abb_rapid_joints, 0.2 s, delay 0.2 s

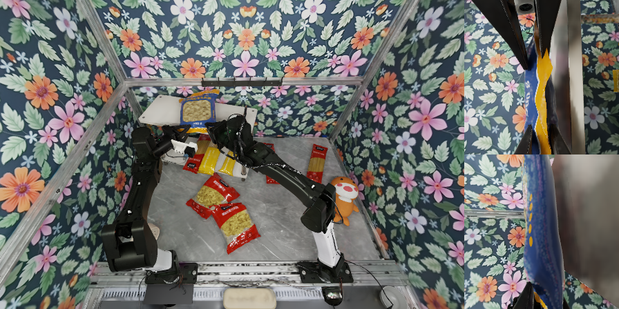R joints 47 121 125 -11 4 86, 444 154 390, 72 68 -13, -5 -14 -99, 18. L joints 8 83 70 15 50 90, 443 235 383, 74 -67 -1, 1 3 -100, 18. Camera -108 60 897, 63 0 -78, 0 -100 -1
T_ROB_R: MoveAbsJ [47.3,120.7,124.9,-11.2,4.2,86.3], vmax, fine, tool0;
T_ROB_R: g_MoveTo 17.8;
T_ROB_L: MoveAbsJ [8.2,83.2,70.4,14.5,50.4,90.4], vmax, fine, tool0;
T_ROB_L: g_MoveTo 18.0;

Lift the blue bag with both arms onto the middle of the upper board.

T_ROB_R: MoveAbsJ [47.3,120.9,125.5,-12.0,4.4,86.3], vmax, fine, tool0;
T_ROB_R: g_MoveTo 42.3;
T_ROB_L: MoveAbsJ [8.2,83.2,70.5,13.8,50.5,91.0], vmax, fine, tool0;
T_ROB_L: g_MoveTo 41.6;
